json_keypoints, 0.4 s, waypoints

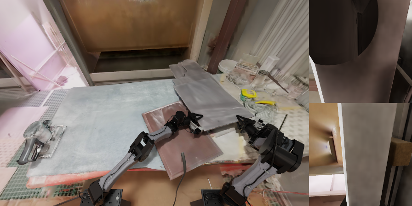R 431 -529 105, 95 27 -15, -13 -6 -99, 23. L 443 -285 96, 24 -97 -1, -11 -2 -99, 23. Camera -54 19 825, 66 2 -75, 1 -100 -2
{"right": {"points": [316.9, -560.8, 122.8, 434.1, -527.6, 126.8, 428.3, -530.2, 84.0]}, "left": {"points": [413.4, -168.9, 97.2, 440.2, -285.8, 75.2, 444.9, -284.9, 117.8]}}

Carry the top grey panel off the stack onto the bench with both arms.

{"right": {"points": [319.4, -559.1, 152.6, 435.5, -526.9, 152.0, 434.3, -529.1, 132.2]}, "left": {"points": [411.6, -174.8, 113.0, 448.3, -289.3, 107.6, 449.3, -288.2, 127.5]}}
